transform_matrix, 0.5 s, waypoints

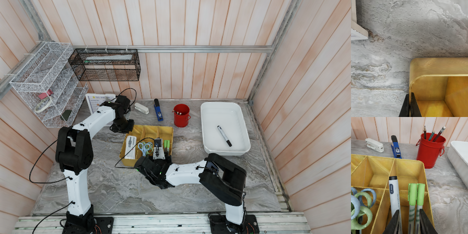R 304 -2 107, 92 -9 -38, -6 -99 9, 27. L 439 199 73, 19 -3 -98, -9 -100 1, 3. Camera -124 -59 878, 64 -1 -77, -1 -100 0
right matrix: 0.388 -0.057 0.920 0.304 0.060 -0.994 -0.087 -0.002 0.920 0.089 -0.382 0.107; gripper: 0.027
left matrix: 0.977 -0.092 0.191 0.439 -0.088 -0.996 -0.027 0.199 0.193 0.009 -0.981 0.073; gripper: 0.003

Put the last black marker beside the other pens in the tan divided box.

right matrix: 0.725 0.163 0.670 0.355 0.172 -0.984 0.054 -0.124 0.667 0.076 -0.741 0.135; gripper: 0.040
left matrix: 0.980 -0.101 0.171 0.433 -0.100 -0.995 -0.013 0.200 0.172 -0.004 -0.985 0.069; gripper: 0.000
